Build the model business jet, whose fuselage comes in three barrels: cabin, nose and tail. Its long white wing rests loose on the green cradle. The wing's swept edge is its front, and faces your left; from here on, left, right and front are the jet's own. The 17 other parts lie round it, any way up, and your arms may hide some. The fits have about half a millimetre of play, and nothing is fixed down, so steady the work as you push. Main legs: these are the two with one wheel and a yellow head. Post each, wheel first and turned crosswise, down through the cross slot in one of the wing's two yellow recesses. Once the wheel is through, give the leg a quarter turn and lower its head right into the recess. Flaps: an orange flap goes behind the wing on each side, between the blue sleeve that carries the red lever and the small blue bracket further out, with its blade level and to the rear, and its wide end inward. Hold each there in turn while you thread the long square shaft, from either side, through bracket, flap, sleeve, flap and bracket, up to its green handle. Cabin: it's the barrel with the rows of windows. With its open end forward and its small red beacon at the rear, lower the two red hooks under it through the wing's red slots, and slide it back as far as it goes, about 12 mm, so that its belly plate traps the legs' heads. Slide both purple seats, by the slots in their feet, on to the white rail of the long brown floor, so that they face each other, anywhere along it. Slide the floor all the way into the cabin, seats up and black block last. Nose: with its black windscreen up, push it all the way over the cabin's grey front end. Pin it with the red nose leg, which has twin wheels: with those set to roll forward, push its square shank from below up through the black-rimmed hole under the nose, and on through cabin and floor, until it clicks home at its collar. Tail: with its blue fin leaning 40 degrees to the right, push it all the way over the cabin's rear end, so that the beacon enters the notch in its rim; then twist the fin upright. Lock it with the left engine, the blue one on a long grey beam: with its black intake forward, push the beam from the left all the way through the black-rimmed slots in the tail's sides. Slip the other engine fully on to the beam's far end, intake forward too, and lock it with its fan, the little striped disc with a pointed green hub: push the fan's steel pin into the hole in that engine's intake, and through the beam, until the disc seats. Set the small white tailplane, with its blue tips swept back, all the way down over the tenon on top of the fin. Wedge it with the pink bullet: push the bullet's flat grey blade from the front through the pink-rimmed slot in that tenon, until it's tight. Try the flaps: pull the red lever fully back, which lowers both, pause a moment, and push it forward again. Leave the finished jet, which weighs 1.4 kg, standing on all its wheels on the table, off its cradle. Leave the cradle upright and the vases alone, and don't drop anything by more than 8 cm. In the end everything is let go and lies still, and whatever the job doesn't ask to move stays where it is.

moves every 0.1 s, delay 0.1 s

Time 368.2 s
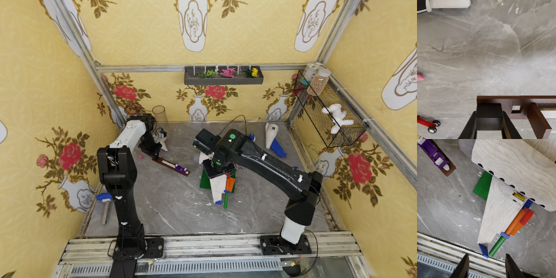C550 R512653331489597521593503537039 L430688373502600496589496455025

R544477501508503499500 L492477509506495501490
R545480500508503498500 L492476509506494501490
R551481500508503498500 L491475509507493501490
R544483500507503498500 L492476509507495501490
R545483499508503499500 L493477508507496501490
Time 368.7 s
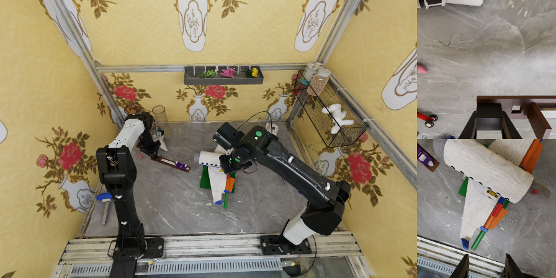C550 R526646333488595528594502533039 L429687374502600495593496464025

R546486499508502499500 L493476508507496501490
R552487499508503499500 L493476509507496502490
R541486500508502499500 L493476509507497502490
R539487500509502500500 L493477509507497502490
R541490500508502499500 L492478509506497502490
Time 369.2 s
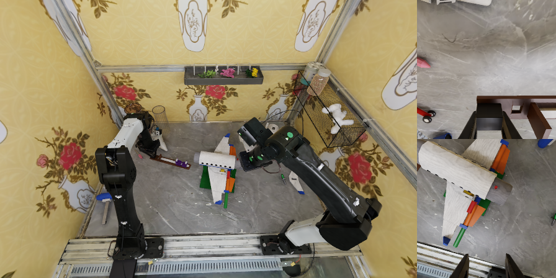C550 R541641334487593535595502530039 L428686374502600496595497469025

R549492500508503500500 L492477509506496502490
R537491499508501500500 L492478509507497502490
R535493498508500501500 L492477507507497502490
R535497499508499501500 L492477507507497502490
R544500501508501501500 L491476508507496502490
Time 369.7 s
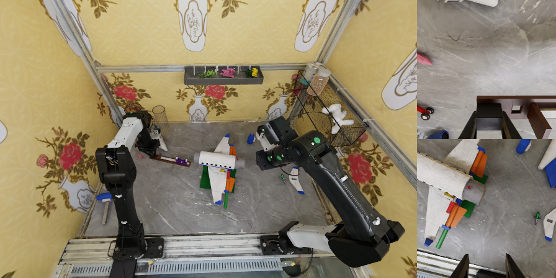C550 R557640336489590542597500525039 L428685374502600495597497475025

R532498499508499501500 L492476508507497502490
R527502498509498502500 L496476508507498502490
R527509499509497502500 L501478507507498502490
R533514500508499502500 L504478506507499502490
R524508501508498501500 L503478507507499502490
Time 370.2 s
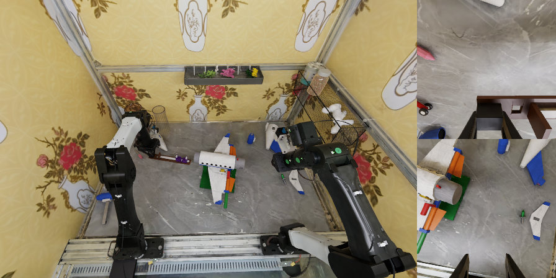C550 R574644336491588547598500518039 L427684374502600495598497481025

R514507503509495501500 L504478506507500502490
R510509503508495501500 L504478506507501502490
R511511501507497501500 L504478506507501502490
R509508501507498501500 L503477506507501502490
R506505501507498501500 L502477507508501502490
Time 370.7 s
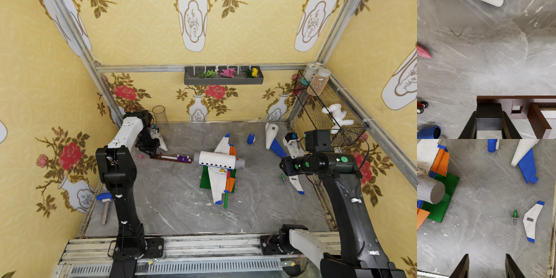C550 R580650337489586550598501519039 L429684374502600495599497484025

R505504501507498500500 L502477507508502502490
R504503500506498500500 L501477507508502502490
R504503500506499500500 L501477507508502502490
R504503499505499500500 L501477507508502502490
R504503499505499501500 L501477507508502502490
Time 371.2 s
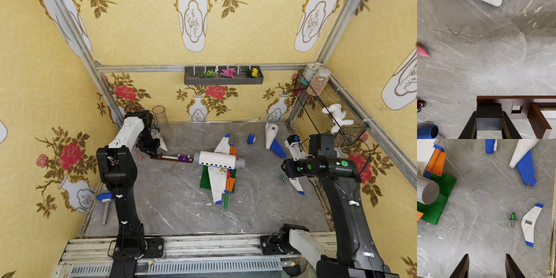C550 R583652338489584552598500520039 L429684374502600494599497485025

R503501499505499501500 L501477507508502502490
R501500499504499500500 L500477507508503502490
R498498498504499500500 L500477507508503502490
R498498498504500500500 L500477507508503502490
R498498497503500500500 L500478507508503501490
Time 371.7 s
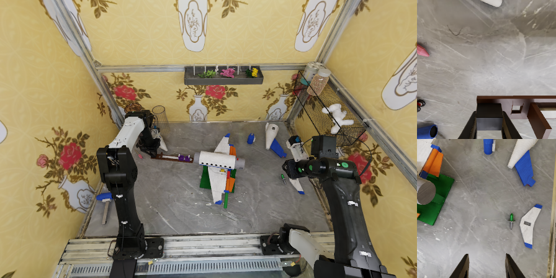C550 R584653338488584553598500521039 L430684374501600495599498485025

R499498497503500500500 L500480505507502501490
R499498497 L499483503505502500490
L499488502504502500490
L500494501
hold
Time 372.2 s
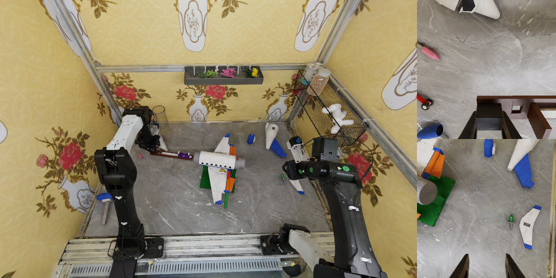C550 R584653337488582556598500521039 L430678376500600502599500483025

L500503499
L500504499
L500504499
L500504499
L500504499
L500503500
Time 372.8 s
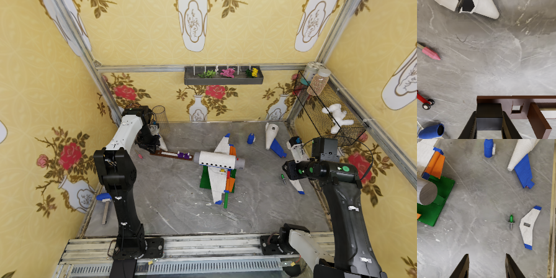C550 R583653337488582556598500521039 L430678375500600501598500482025

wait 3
L503501500
L506501499
L507501499500499499490
L506501499
L504500500
L503499501
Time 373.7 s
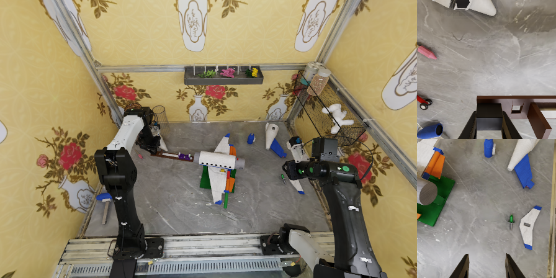C550 R583653337488582556598500521039 L431679375500600500598500482025

L502499501
L502499501
L502499500
L502499500
L502499500
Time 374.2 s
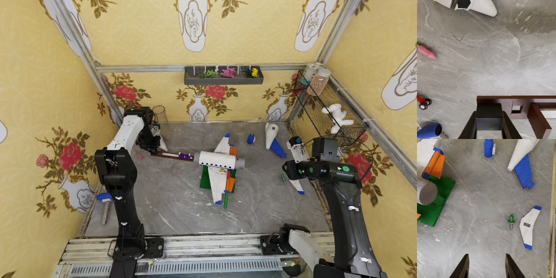C550 R583653337488582556598500521039 L431679375500600500599500483025

L502498500
L502498500
L501498500
L501498500
hold
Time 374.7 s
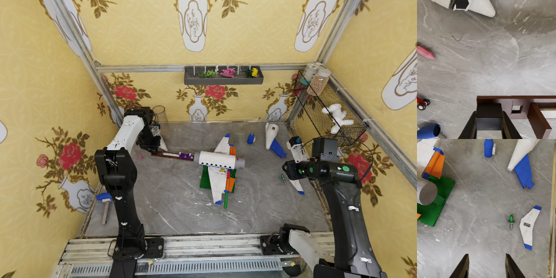C550 R583653337488582556598500521039 L431679375501600501599499483025

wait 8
L501498500
L502497499
L503497499
L504498500
L504498500
L505498500
L504498499
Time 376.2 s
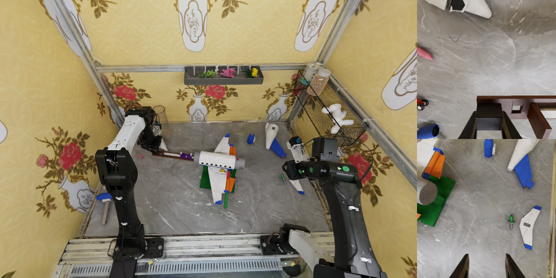C550 R583653337488582556598500521039 L433678375501600501598499483025

L504498499
L504499499
L504499499
L504499499
L503500499
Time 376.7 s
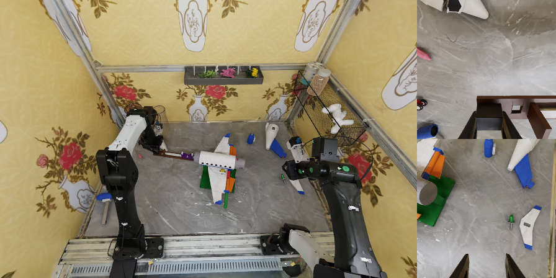C550 R583653337488582556598500521039 L435678375501600501598499482025

L502500499
hold
L501500498
L501500498
hold
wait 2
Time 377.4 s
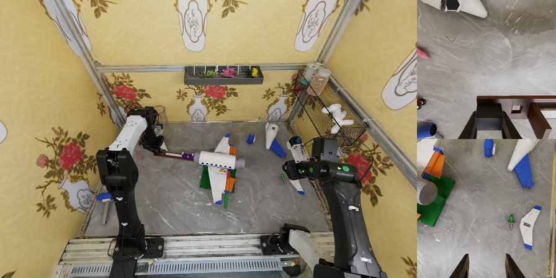C550 R583653337488582556598500521039 L435678374501600501599499483025

L510499498500501499505
L519500496
L527500495
L530500494
L529500495
L527500494
